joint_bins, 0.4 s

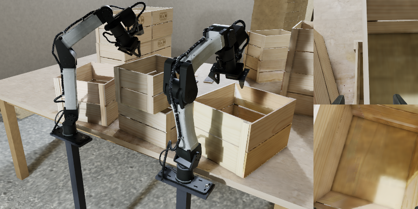R joints -12 76 99 -83 -6 -12, 277 -353 314, 50 0 -87, 1 -100 0, 94. L joints -47 94 127 -91 -23 -34, 272 114 373, 62 -9 -78, -12 -99 1, 49. Camera -781 -699 687, 77 50 -40, 55 -84 0

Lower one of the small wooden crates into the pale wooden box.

128 128 128 128 128 128 255 128 129 130 127 129 128 130
